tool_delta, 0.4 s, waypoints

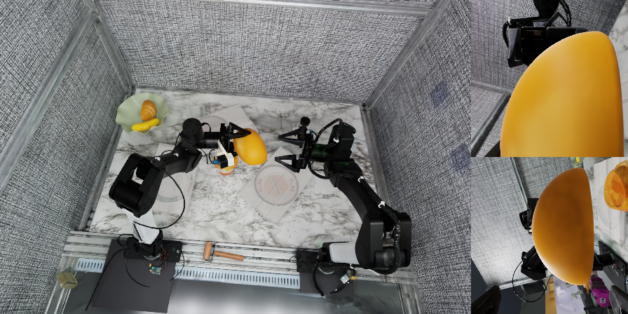R 163 718 429, -99 6 15, 2 96 -27, 94. L 57 738 470, 100 -4 -3, 3 96 -28, 63. Camera 983, 2 87 48, 100 -2 0

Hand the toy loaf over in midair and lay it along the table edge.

R502494554504491501501 L503495500500500501460
